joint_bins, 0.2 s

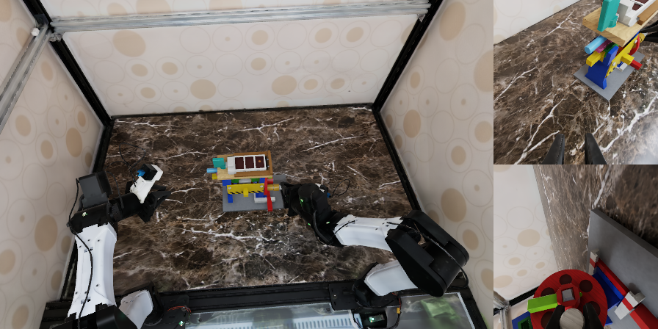R joints 37 84 25 31 12 109, 327 -107 91, 82 34 -46, -50 3 -86, 15. L joints 16 62 47 -40 50 48, 278 253 201, 57 -63 -53, -74 -67 0, 19. Camera -113 46 927, 54 -4 -84, -7 -100 0

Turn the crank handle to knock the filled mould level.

127 128 131 122 126 126 35 128 128 128 128 128 128 51
